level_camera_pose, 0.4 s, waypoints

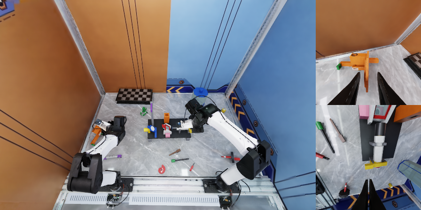R 211 714 409, 0 97 23, -3 -23 97, 3. L -359 762 444, -76 43 48, 42 -22 88, 38. Camera 897, -1 77 64, 100 1 0
R553679352500597523497477597003 L410690361424543548542478588038

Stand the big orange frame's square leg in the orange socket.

L407694364425544550544477587038
